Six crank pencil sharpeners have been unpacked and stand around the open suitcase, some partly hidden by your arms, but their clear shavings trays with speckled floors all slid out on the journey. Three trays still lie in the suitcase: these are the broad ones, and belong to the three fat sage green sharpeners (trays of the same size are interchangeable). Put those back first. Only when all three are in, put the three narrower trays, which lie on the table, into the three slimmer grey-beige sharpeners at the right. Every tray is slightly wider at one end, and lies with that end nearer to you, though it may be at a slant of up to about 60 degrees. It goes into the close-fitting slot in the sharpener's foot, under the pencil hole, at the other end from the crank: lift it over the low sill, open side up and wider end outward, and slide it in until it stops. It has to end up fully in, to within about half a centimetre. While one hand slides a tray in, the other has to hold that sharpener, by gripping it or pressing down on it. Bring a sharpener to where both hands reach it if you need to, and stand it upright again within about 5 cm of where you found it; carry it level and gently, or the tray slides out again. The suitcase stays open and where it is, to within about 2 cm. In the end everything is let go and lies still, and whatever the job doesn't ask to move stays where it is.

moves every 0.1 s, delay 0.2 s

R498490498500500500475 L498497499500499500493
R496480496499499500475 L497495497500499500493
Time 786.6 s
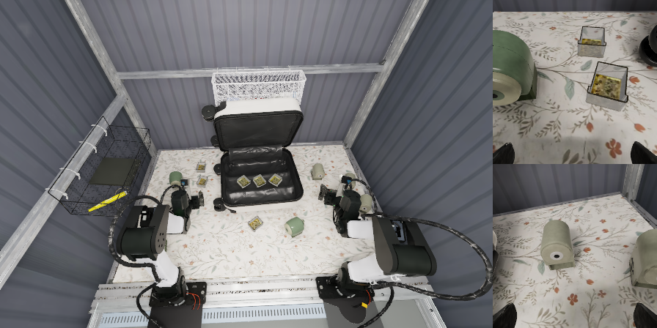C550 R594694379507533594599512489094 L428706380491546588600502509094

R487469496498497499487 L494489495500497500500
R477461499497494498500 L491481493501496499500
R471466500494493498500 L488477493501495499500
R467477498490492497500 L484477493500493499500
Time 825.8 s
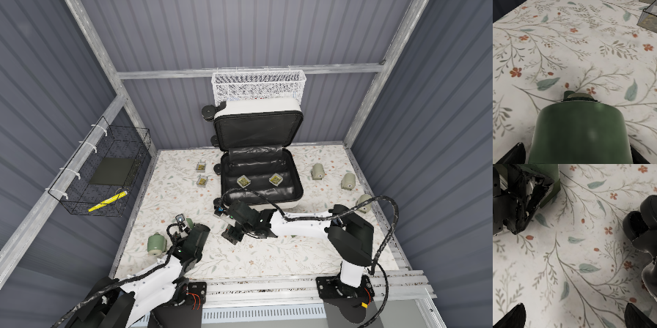C550 R477699334440576526539499592079 L430708336457553573587503549076

L502497502
L501499501
L502499501
hold
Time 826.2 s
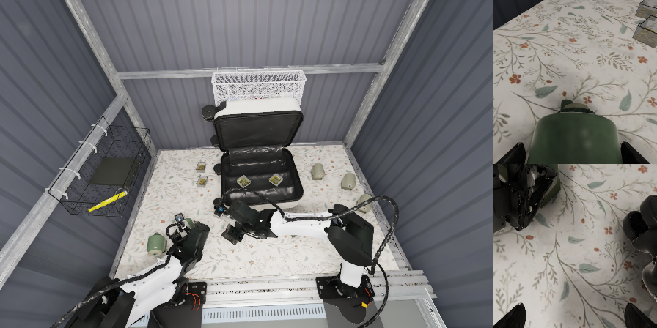C550 R477699334440576526539499592079 L430706337457550575586499550076

hold
hold
L501498501
L501498501
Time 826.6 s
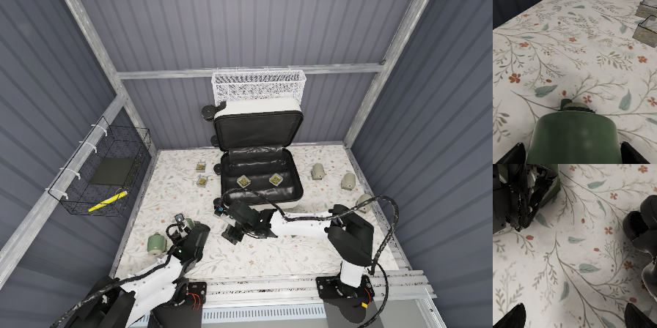C550 R477699334440576526539499592079 L430706337457550575586499550076

L501498501
hold
hold
hold
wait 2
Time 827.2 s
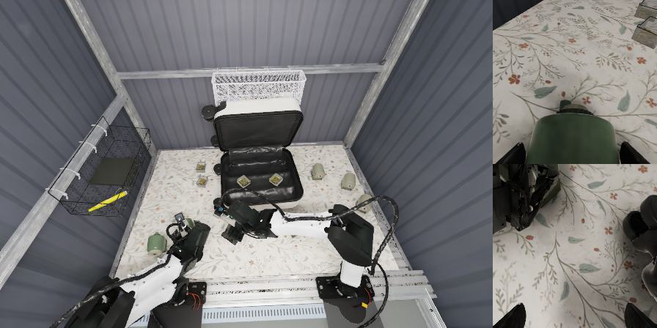C550 R477699334440576526539499592079 L431706337457550575586499550076

hold
R505499500499504499507 L501500500500501500493
R510498499498508497507 L501500500500501500493
R519496499497515494500 L500501500500501500486
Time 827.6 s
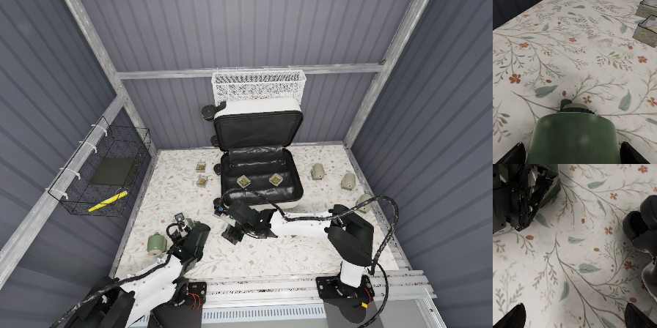C550 R477699334440576526539499592081 L430706337457550575586499550075

R527494500495520492500 L500501500500501500486
R532489498494524491500 L500499500500501499486
R534485498494526491500 L500497500499501499486
R537485499493527491500 L500492502498501499493
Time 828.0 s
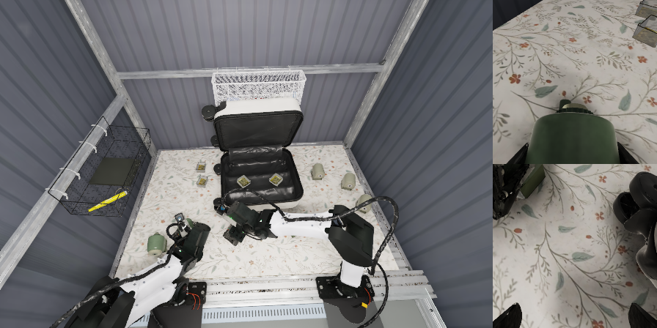C550 R481700334447580530549500587086 L431706337457550575586499550063

R539488498493527490500 L499487504498500499493
R542491498491528490500 L497480510497500498493
R543491497491528490500 L495477515497501497490
R543490497491528491500 L493478522497503498490
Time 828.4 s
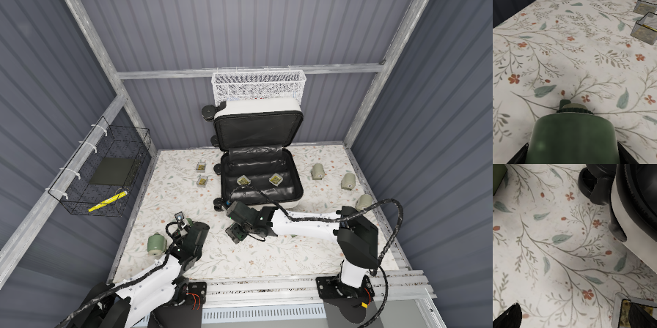C550 R488697334461585535568501573086 L431704337458552574587500549063

R545489498490528491500 L492481527497505499490
R545489498490528491500 L493485532498507499490
R546489499490528491500 L495484537500508499490
R548490500489528492500 L496482542503509498490
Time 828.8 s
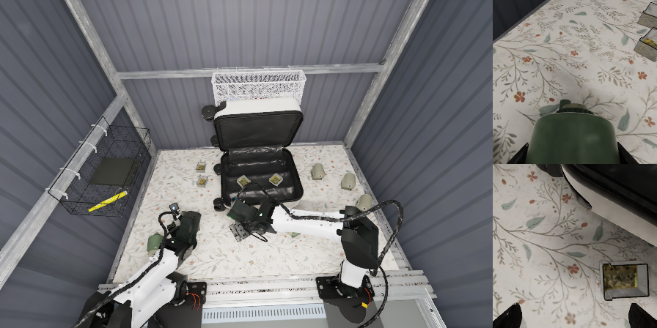C550 R495695333475591534584503554086 L426699343458557571586501551063

R548491499489528492500 L497478546506510498490
R548491497488527493500 L496477549509509498490
R545490494487527494500 L495477550510509499490
R544490493486526495500 L494478550511509499490
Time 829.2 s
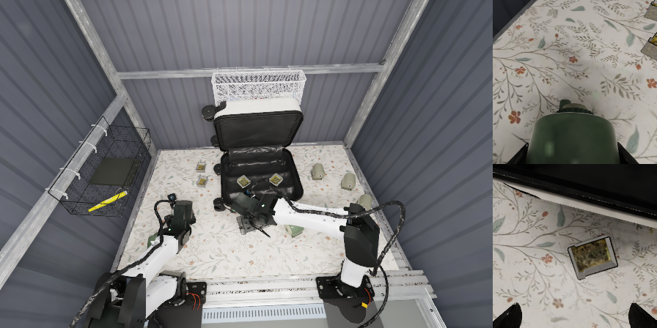C550 R504693335488595529595503531086 L422700351461563568588504547063

R543490492486526496500 L493476551511509499490
R543490491485526497500 L492476551512508499490
R543489490485526498500 L492475551513508500490
R541489489485525499500 L491477551513508500490
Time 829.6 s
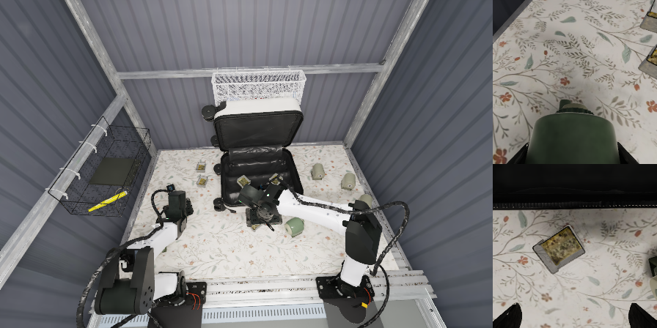C550 R512692337495598522600503509086 L419700360466564569591504542063

R540489489485525499500 L491478550513508501490
R539490488485525500500 L490478551513508501490
R539491487485525500500 L489477551514507501490
R539491486485525501500 L489478550514507501490
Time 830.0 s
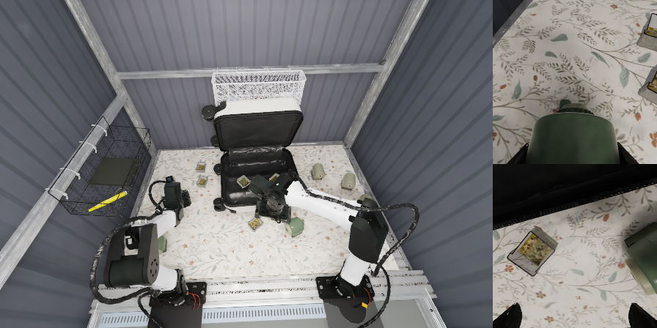C550 R521690338498599510598504483086 L415700371470564571593502537063

R539492485484524501500 L488479550514507501490
R539495483484524502500 L488481549514507501490
R539498481483524502500 L488483549515507502490
R538499480483523503500 L488487547515507502490
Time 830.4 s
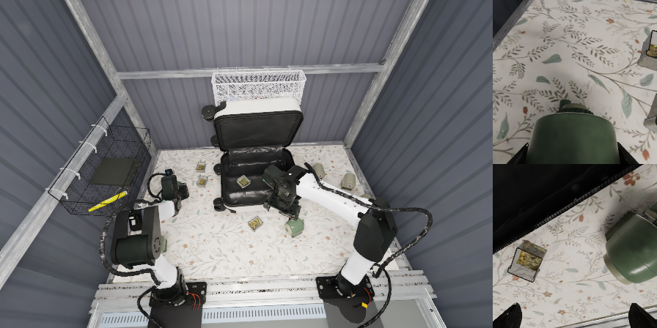C550 R530686341492600501589508455086 L411702384474562574595501532063

R536498481484523504500 L489490545515507502490
R534499481484523505500 L490493539515506502490
R532499481485522505500 L493495532513505502490
R524499479487516503500 L496497521510504501490
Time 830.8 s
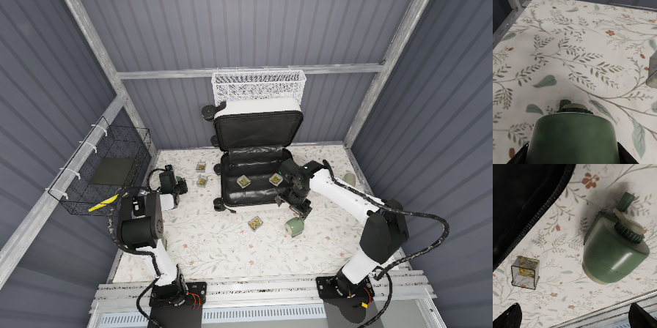C550 R539686343485599494575508434086 L407706395477558578596500528063

R520500479487514503500 L498498513507503501490
R518501479488513504500 L498500508506502500490
R519502479488513504500 L498501506505502500490
R517502480489511503500 L498502505504502500490
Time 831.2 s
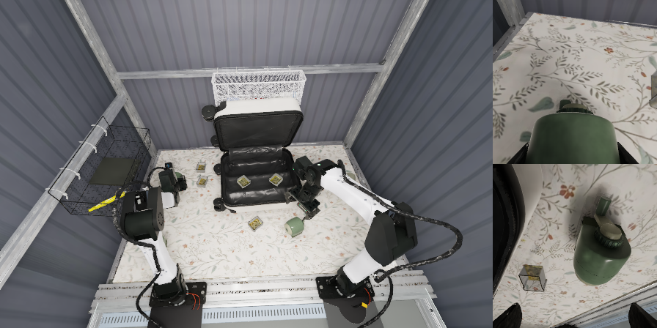C550 R546685344477597492561508421086 L406706400478553582596500526063

R512502481491509503500 L498502503503502500490
R510505481491508502500 L498501502
R511507481491508502500 L499502502
R511507482491508502500 L499502502
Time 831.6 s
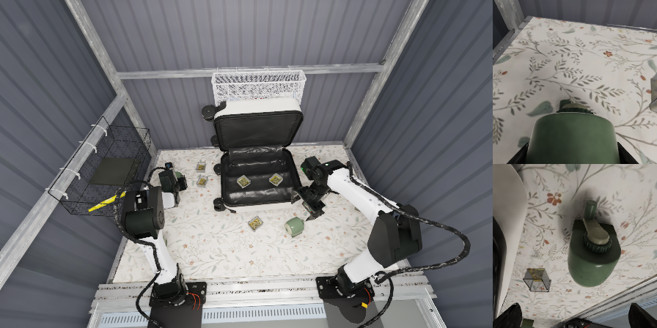C550 R549686344472595491552507415086 L406706401478551583597500526063

R509505483492507502500 L499502502
R506503483493504501500 L499501501
R504501482493502501500
R504501481493502500500
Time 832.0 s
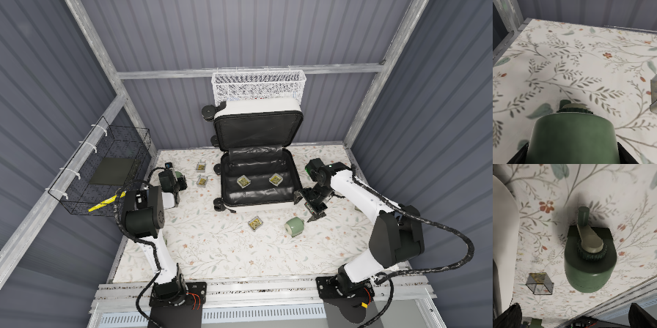C550 R552688344469594490546506412086 L406706402479550584597500525063

R505501481493502500500
R505501481493502499500
R504500483494501499500 L500502499
R503500488495501499500 L500502499
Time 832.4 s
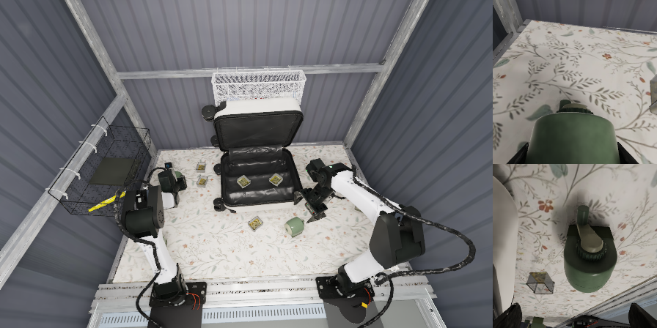C550 R552688343468594490545506411086 L405706402479549585597499524063

R502501492496500500500 L500502499
R501501495 L500502498
R501501498 L500502498
L500501498
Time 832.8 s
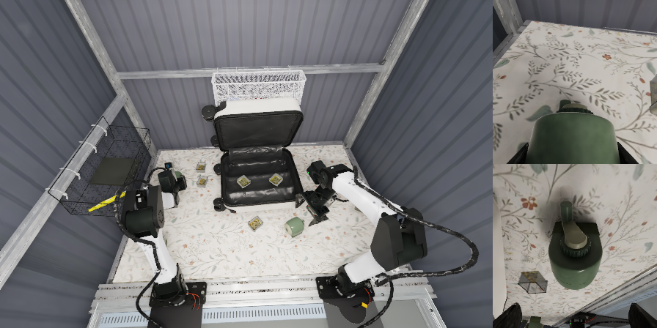C550 R553688340468594486544502410086 L405706402479549585597499524063

L500502499
L500502499
L500502499
L500502499
L500502499
L500502499
L500502499
L500502499
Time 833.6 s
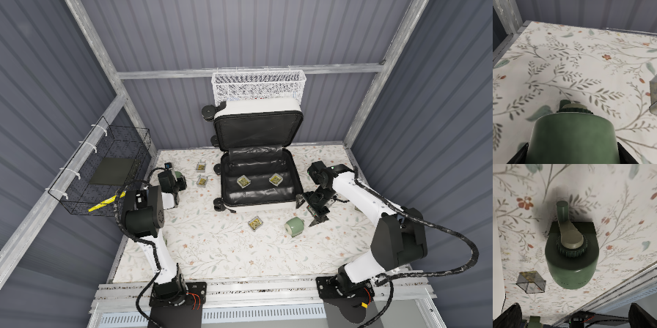C550 R553688339468594485544501410086 L405706402479549585597499524063

hold
hold
L500502499
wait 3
L500501499499499500524
L500501499499499500524
L501500500500500500516
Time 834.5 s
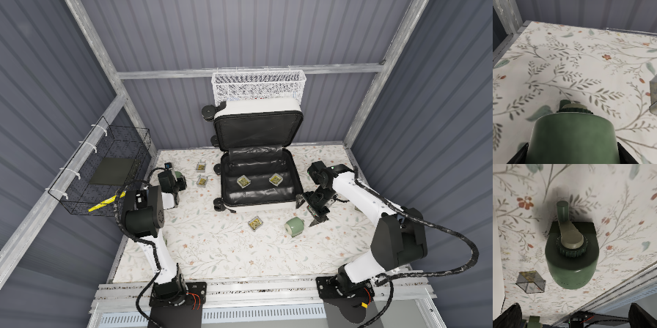C550 R553688339468594485544501410086 L405706402479549585597499524067

L501495503
L501483498
L502473493
L505452486503500500500
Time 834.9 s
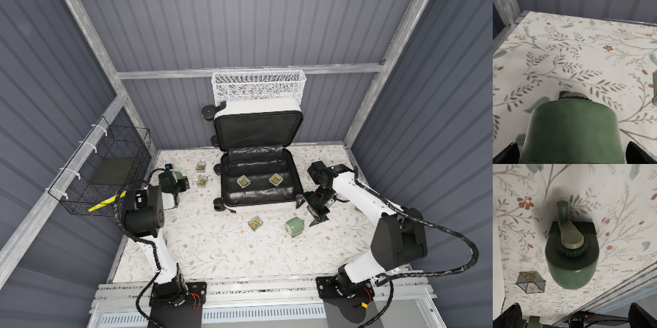C550 R553688339468594485544501410086 L406708401480552583597499524086

L506428484505500501500
L509413484506501501500
L513417483504501500500
L520429483500503499500
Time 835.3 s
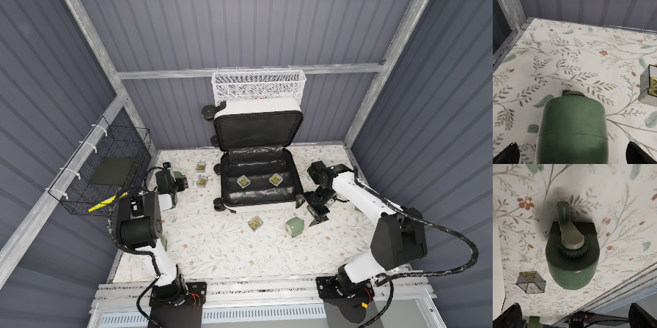C550 R553688339468594485544501410086 L407697396480551583597499524086

L527432485499505499500
L537435486499508499500
L544437485499510499500
L547449487498511499500
